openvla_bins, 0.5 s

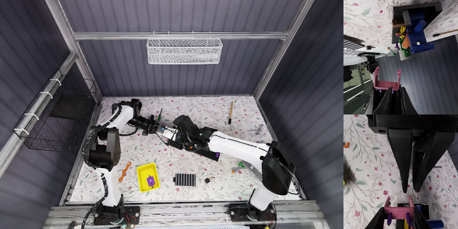R -10 111 823, -54 9 83, 30 -91 30, 42. L -49 87 845, 87 41 29, 28 -87 40, 15. Camera 872, 0 -63 -78

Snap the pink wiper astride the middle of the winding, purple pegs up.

128 127 127 128 127 129 0 125 125 128 130 128 128 39
